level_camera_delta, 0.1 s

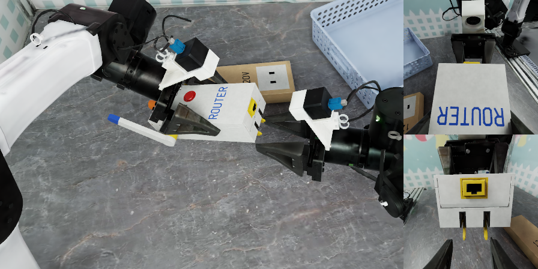R 57 535 280, -94 15 29, 30 3 95, 45. L -23 499 312, 87 42 -27, -29 0 -96, 72. Camera 713, -8 88 47, 100 9 0

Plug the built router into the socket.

R495493503502500501501 L500500500500500500459
